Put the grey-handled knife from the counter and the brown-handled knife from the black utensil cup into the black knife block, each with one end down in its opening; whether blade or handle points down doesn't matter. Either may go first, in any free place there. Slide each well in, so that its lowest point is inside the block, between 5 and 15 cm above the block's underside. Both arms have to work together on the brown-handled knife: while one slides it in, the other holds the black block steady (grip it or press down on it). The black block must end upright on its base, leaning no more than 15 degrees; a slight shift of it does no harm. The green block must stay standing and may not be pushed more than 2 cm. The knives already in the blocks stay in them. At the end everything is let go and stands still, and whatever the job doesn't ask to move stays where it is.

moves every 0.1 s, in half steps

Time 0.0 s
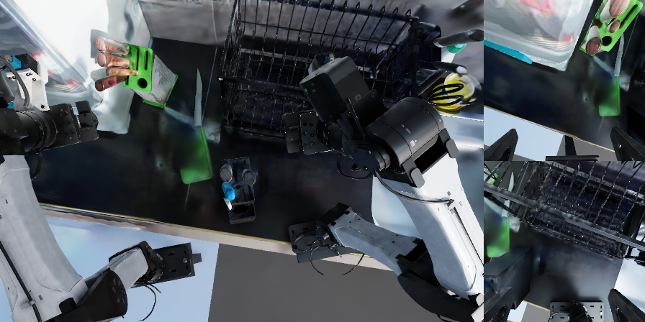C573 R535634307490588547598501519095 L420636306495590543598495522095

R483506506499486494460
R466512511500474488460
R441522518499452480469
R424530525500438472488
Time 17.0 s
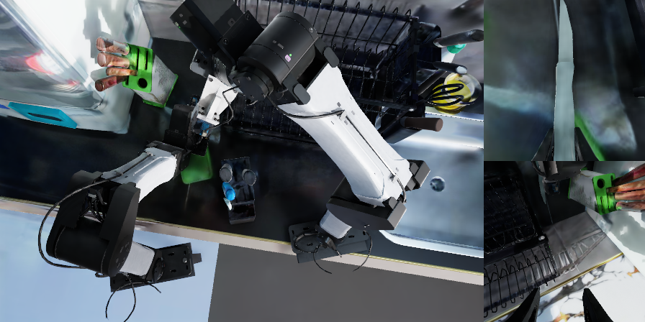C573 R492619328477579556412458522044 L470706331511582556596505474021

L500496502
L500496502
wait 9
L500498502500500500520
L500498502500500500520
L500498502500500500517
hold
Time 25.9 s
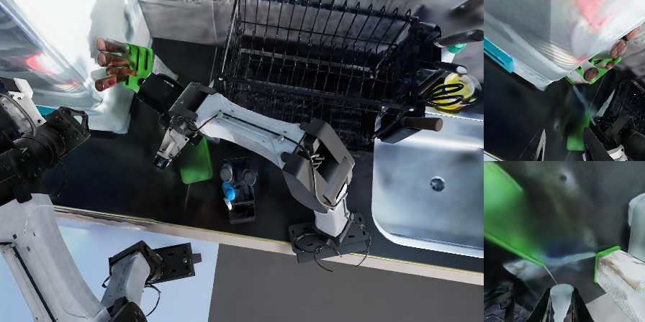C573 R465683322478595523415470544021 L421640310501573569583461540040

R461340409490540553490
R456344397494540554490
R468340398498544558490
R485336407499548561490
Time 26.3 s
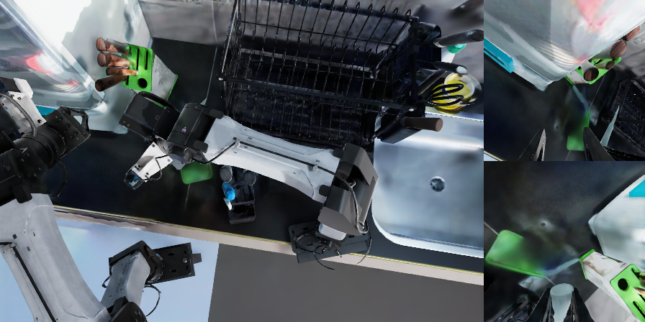C573 R458663303459588524435454560022 L421640310501573569583461540040

R511336423497554562490
R525334437497556564490
R551336455495556564490
R572338466493554564490
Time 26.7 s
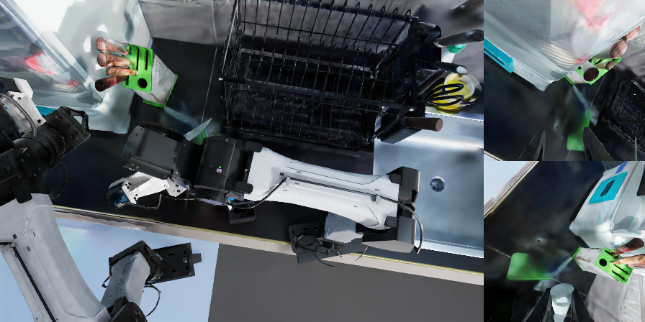C573 R460645291446578531459443571022 L421640310501573569583461540040

R598348480491552559490
R613358488492550557490
R628376494490546553490
R638392496491544549490
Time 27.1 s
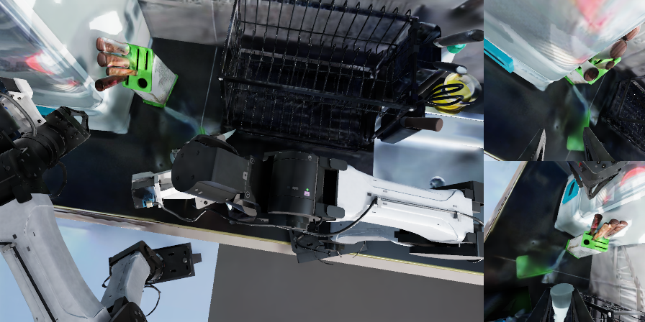C573 R476625286434563541494441580022 L421640310501573569583461540040

R646408495487540549490
R651420491485538550490
R649438487476536555490
R644450482469536560490
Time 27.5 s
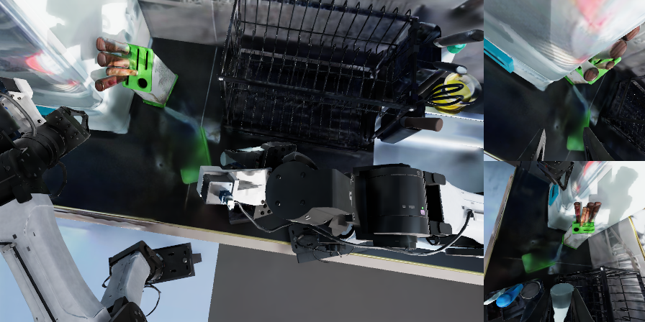C573 R495616282429553546515448584021 L421640310501573569583461540040

R618468481459532563490
R594478481452530566490
R560488492455530558490
R540488500458530555490
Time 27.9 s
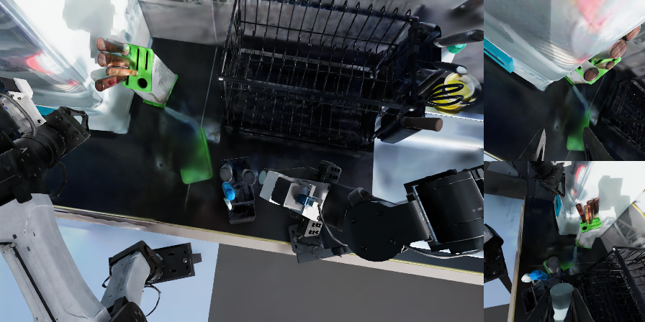C573 R510615274419543540532475591021 L421640310501573569583461540040

R530478518472530542490
R526472528481526534490
R526468532488522527490
R522470527493516521490
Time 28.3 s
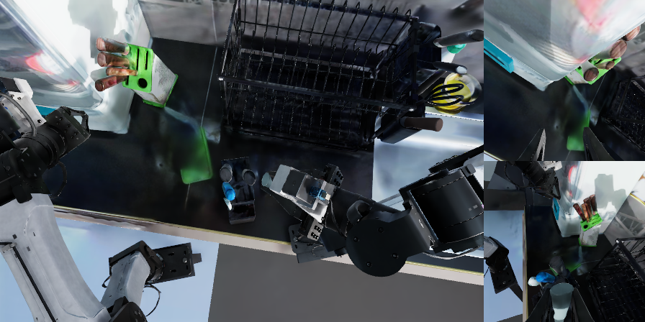C573 R511616274418539542540486591021 L421640310501573569583461540040

R521470523495514520490
R519472521497512518490
R518474519498508516490
R510480512499504510490
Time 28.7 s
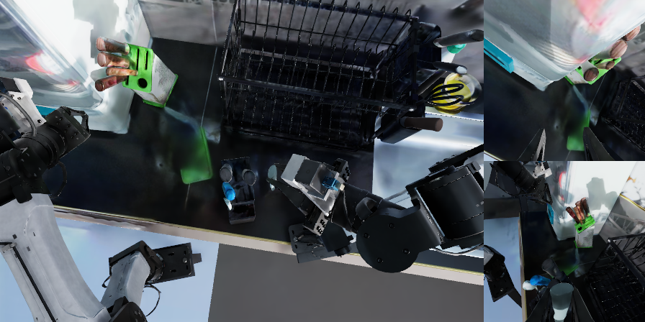C573 R513614277418535546545490589021 L421640310501573569583461540040

R503486505499500506490
R498490500
R496492497
R498494498
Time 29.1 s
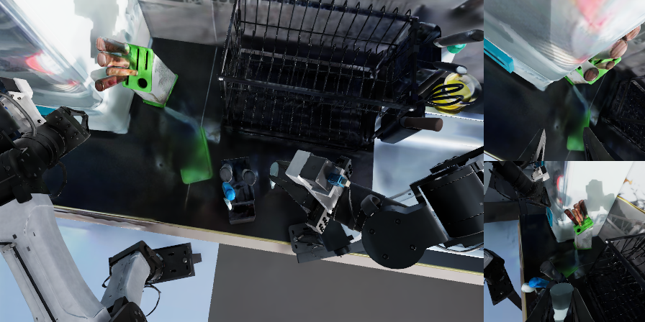C573 R513613277418534546546490588021 L421640310501573569583461540040

R499496496
R499498496
R499500496
hold
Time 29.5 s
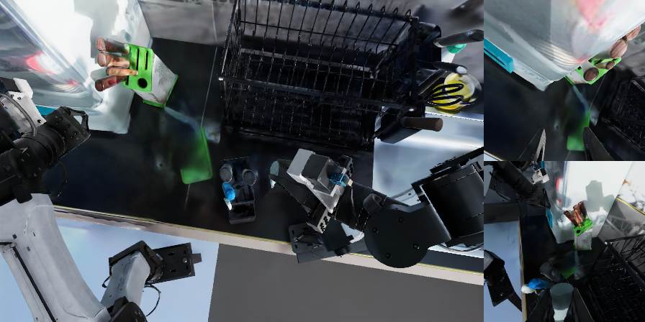C573 R513612278418533546546491588021 L421640310501573569583461540040

R499502496
R499502496
hold
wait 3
R494490499497502520490
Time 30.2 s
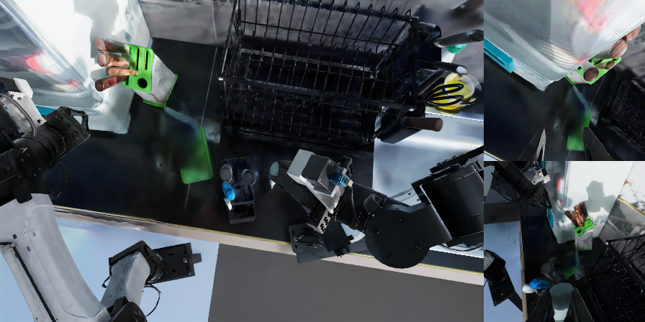C573 R513612277417533545545491589021 L421640310501573569583461540040

R490476501492502539490
R491478505491504551490
R496478512490506557490
R494494511491506547490
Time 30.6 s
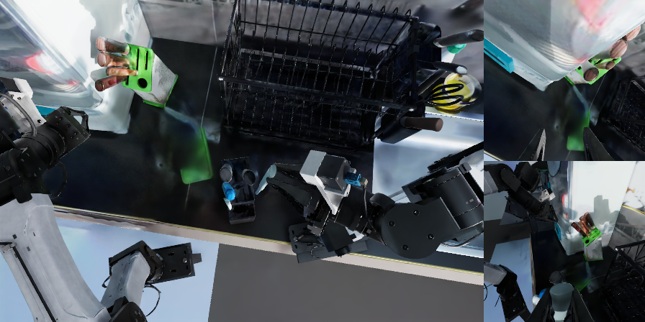C573 R512612276411517543544505590021 L421640310501573569583461540040

R491512509495506536490
R489520505497504520490
R488524498499500510490
R490522501499500506490
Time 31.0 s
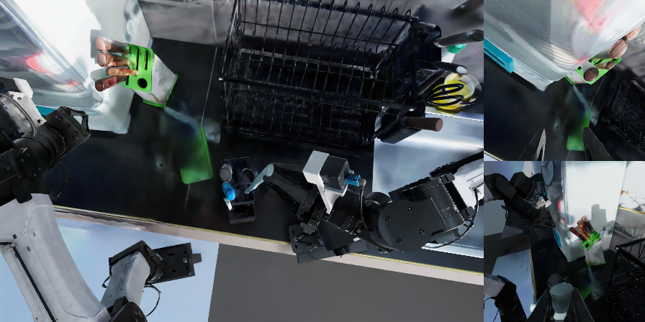C573 R511616278411510545546510588021 L421640310501573569583461540040

R492526501
R492530501
R492530499
R492534499
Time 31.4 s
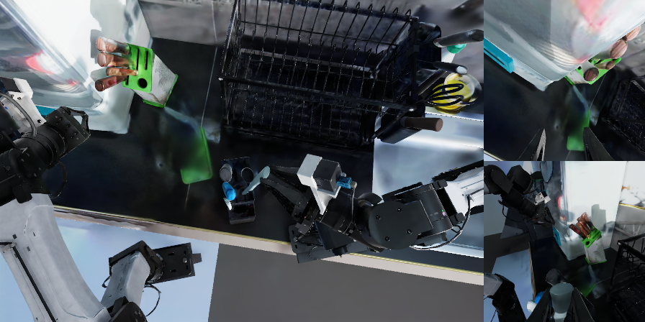C573 R511621278412510546547510588021 L421640310501573569583461540040

R492536499501500506490
R492546499
R492550499
R490556499
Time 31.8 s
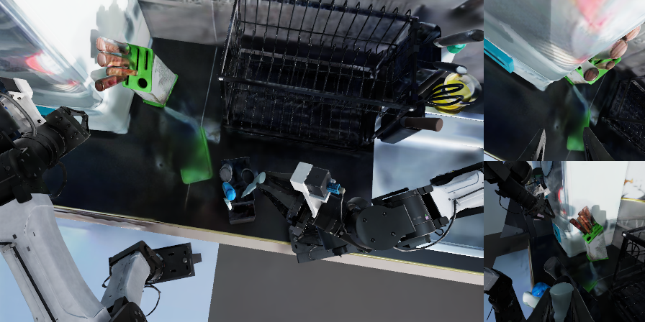C573 R510628278411510545546510588021 L421640310501573569583461540040

R486558498499498506490
R486566500499500504490
R488572502500502502490
R490548501
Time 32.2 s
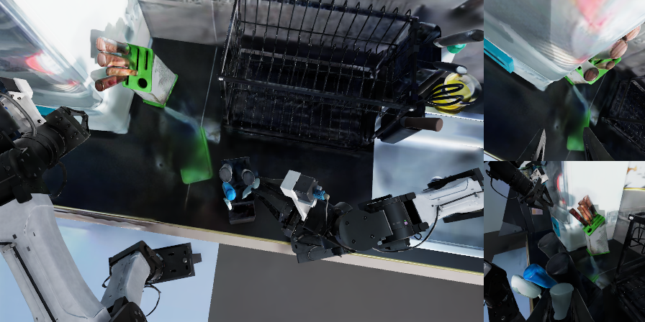C573 R508641277412511546547509588021 L421640310501573569583461540040

R494522501
R498498502499500506490
R498496502499500506490
hold
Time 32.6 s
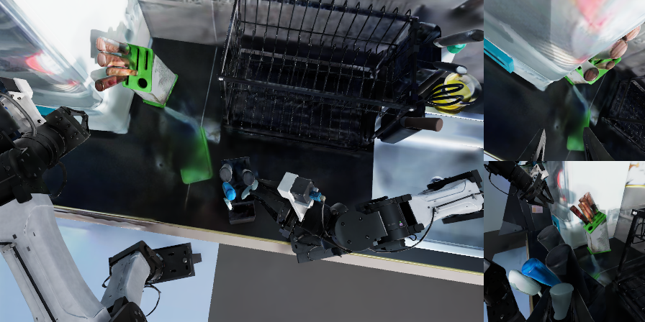C573 R507642277412511546547510588021 L421640310501573569583461540040

hold
hold
hold
hold
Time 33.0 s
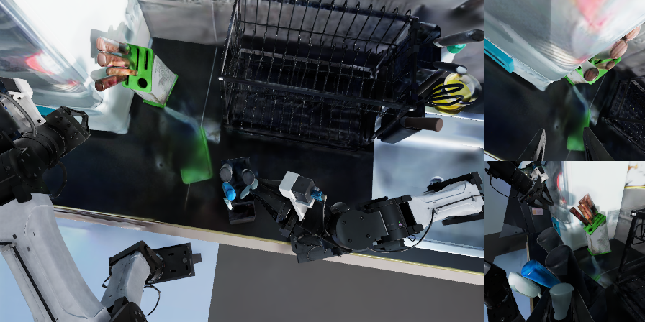C573 R507642278412509546547511588021 L421640310501573569583461540040

hold
hold
hold
R500502500500500500514
R500502500500500500509
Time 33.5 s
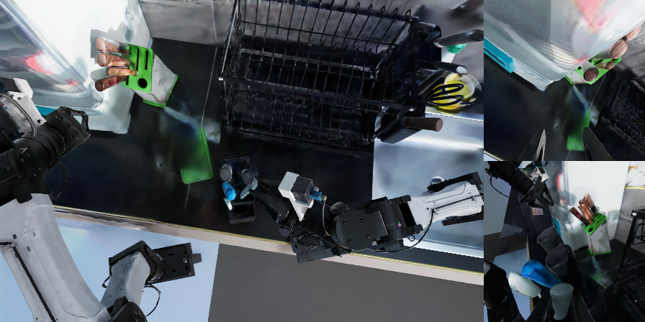C573 R507642278411509546546511588027 L421640310501573569583461540040

R500502500500500500508
hold
hold
hold
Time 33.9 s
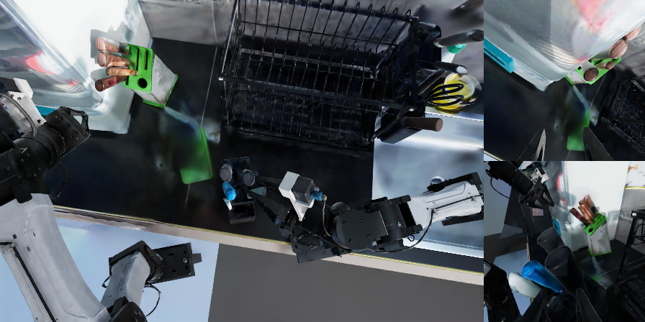C573 R507642278411509546546511588031 L421640310501573569583461540040

hold
R508484499495500489500
R514464498491500480500
R521444497488500474500
R521442495484500471500
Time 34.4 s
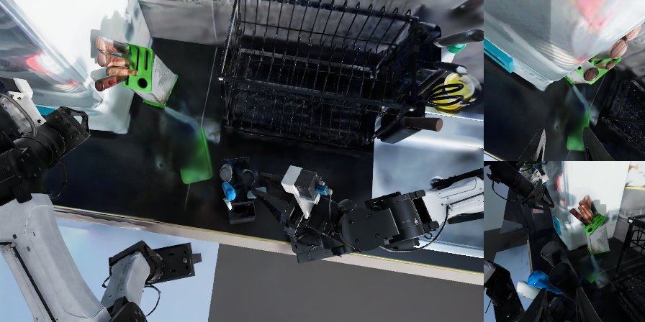C573 R508635277412514545547511588031 L421640310501573569583461540040

R525458496483502465500
R527470498483502461500
R522490501488502470500
R518512501493502479500
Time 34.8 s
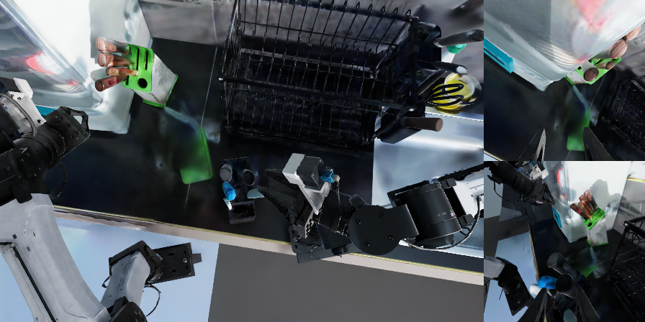C573 R510625276414528543547512587031 L421640310501573569583461540040

R514524502496502485500
R510514499497502490500
R506506501499502494500
R504500501
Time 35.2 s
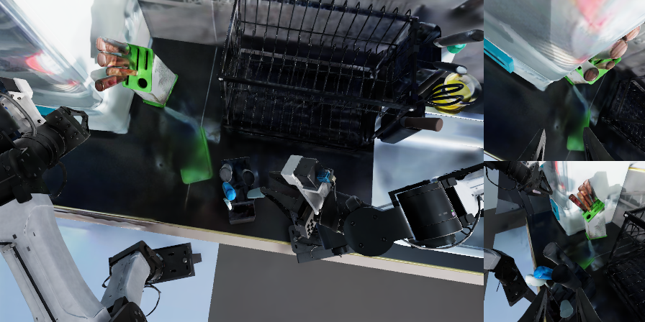C573 R512628276416534542548510587031 L421640310501573569583461540040

R503496505
R501494504
R500496502
hold
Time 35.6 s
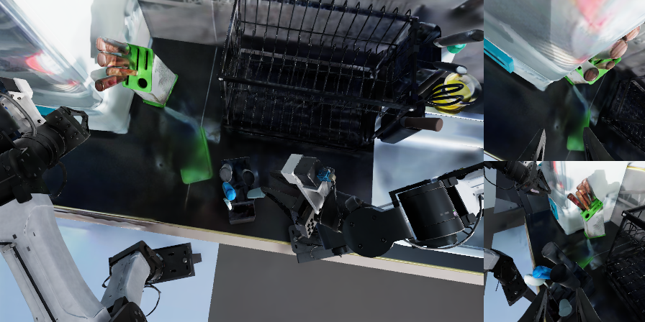C573 R512628277417535543549510587031 L421640310501573569583461540040

hold
hold
hold
hold
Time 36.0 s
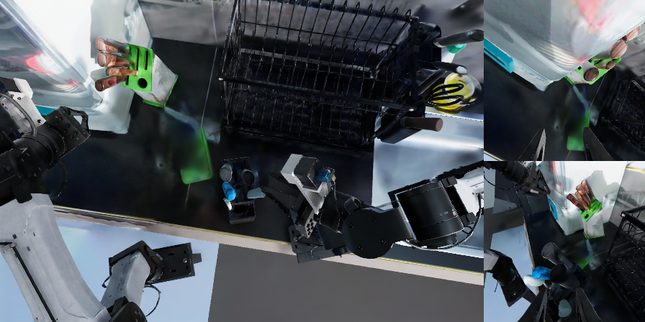C573 R512628277417535544549510586031 L421640310501573569583461540040

hold
R509486522498508498513
R520474541495520495513
R544468575491536493508
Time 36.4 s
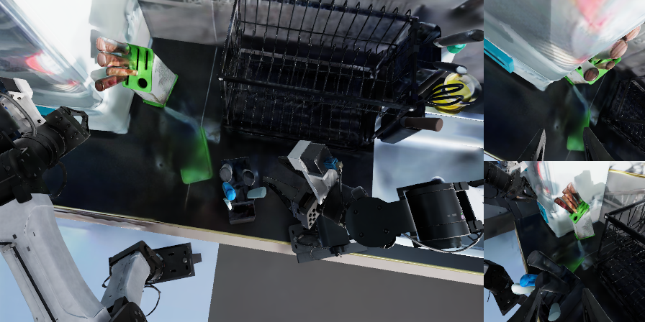C573 R514625281421535551557511581043 L421640310501573569583461540040

R554476585490542488500
R566486586488540484500
R560486571484528484500
R558492563484516486500
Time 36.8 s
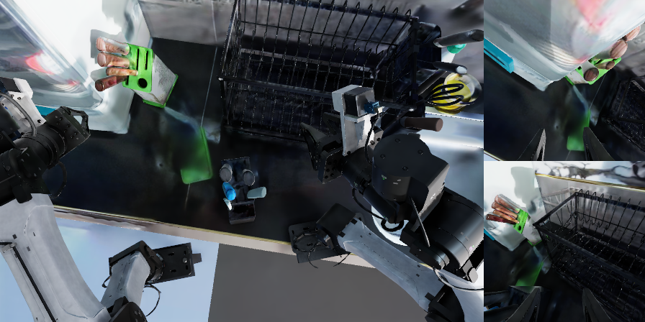C573 R534619304457543580590511542044 L421640310501573569583461540040

R552498558483506491500
R555506552484496496500
R557504551488490502500
R564500546493486507500
